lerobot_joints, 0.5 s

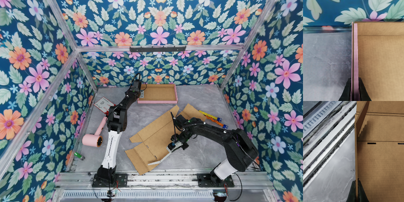R joints 35 92 56 -53 -40 -92, 151 -68 74, -40 51 -77, 79 62 0, 4. L joints -14 146 125 -25 -8 -10, 642 177 41, 68 -1 -73, -1 -100 1, 10. Camera -107 50 910, 61 1 -79, 0 -100 -2
{"right_j1.pos": 34.8, "right_j2.pos": 92.2, "right_j3.pos": 55.9, "right_j4.pos": -52.9, "right_j5.pos": -40.0, "right_j6.pos": -92.2, "right_grip.pos": 4, "left_j1.pos": -13.9, "left_j2.pos": 146.5, "left_j3.pos": 125.2, "left_j4.pos": -25.0, "left_j5.pos": -8.4, "left_j6.pos": -10.1, "left_grip.pos": 11}

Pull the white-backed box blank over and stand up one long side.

{"right_j1.pos": 34.8, "right_j2.pos": 92.2, "right_j3.pos": 55.8, "right_j4.pos": -53.0, "right_j5.pos": -40.0, "right_j6.pos": -92.2, "right_grip.pos": 0, "left_j1.pos": -14.1, "left_j2.pos": 148.1, "left_j3.pos": 126.2, "left_j4.pos": -23.7, "left_j5.pos": -9.7, "left_j6.pos": -10.5, "left_grip.pos": 0}
